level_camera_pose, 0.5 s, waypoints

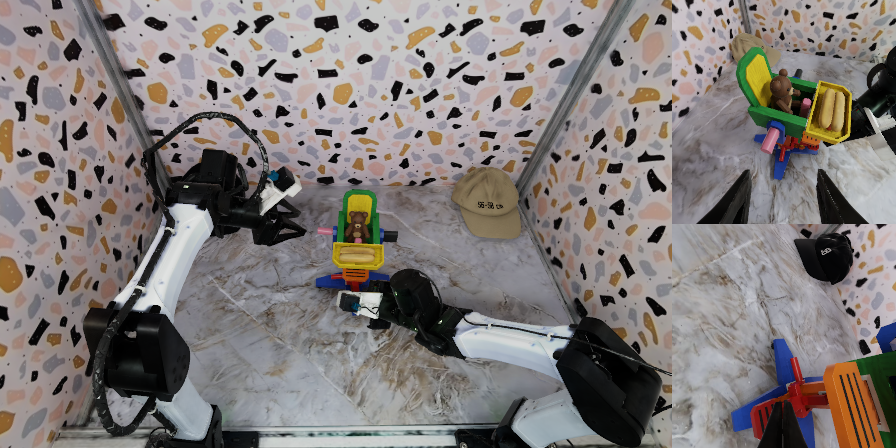R 64 743 425, -67 50 56, 18 -62 76, 0. L -66 573 496, 84 48 23, 28 -3 -96, 47. Camera 867, 2 76 65, 100 -3 0
R516686356433550556518438576000 L484643374584548523528497404047

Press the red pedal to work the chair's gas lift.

R518691361434543562526436572000 L483643374584548524528497404048
